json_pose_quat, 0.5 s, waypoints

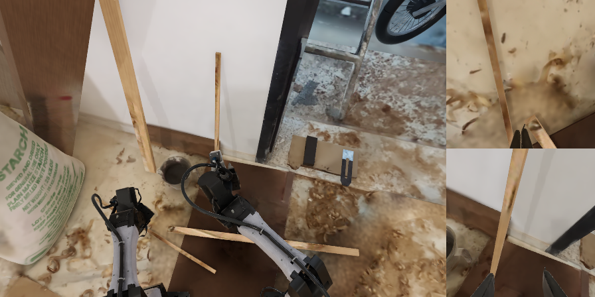R 402 9 276, 87 -2 -49, 11 -97 22, 41. L 266 300 124, 26 6 -96, 78 -61 17, 0. Camera 0 -1 1186, 46 1 -89, 0 -100 -1
{"right": {"position": [0.402, 0.009, 0.276], "rotation": [0.069, 0.859, 0.102, 0.498], "gripper": 0.041}, "left": {"position": [0.266, 0.300, 0.124], "rotation": [0.032, 0.886, 0.443, 0.133], "gripper": 0.000}}

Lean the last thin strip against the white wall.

{"right": {"position": [0.377, -0.009, 0.249], "rotation": [0.071, 0.875, 0.185, 0.441]}, "left": {"position": [0.267, 0.300, 0.126], "rotation": [0.030, 0.885, 0.447, 0.128], "gripper": 0.015}}
